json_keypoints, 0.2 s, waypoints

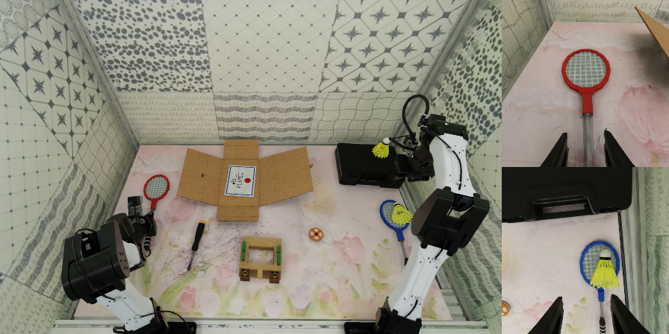R 430 -450 175, 16 -2 -99, -17 -99 -1, 45. L 362 424 54, 89 7 -45, 9 -100 0, 34. Camera -109 49 882, 64 1 -77, 0 -100 0
{"right": {"points": [410.7, -447.3, 293.6, 436.0, -418.1, 175.4, 424.9, -482.1, 175.1]}, "left": {"points": [255.3, 414.8, 108.3, 364.3, 396.7, 54.2, 359.7, 450.7, 54.0]}}

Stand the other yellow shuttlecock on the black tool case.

{"right": {"points": [411.5, -488.1, 247.8, 428.8, -458.3, 128.3, 416.8, -523.0, 128.5]}, "left": {"points": [255.5, 414.6, 108.5, 364.5, 396.5, 54.5, 359.9, 450.5, 54.3]}}
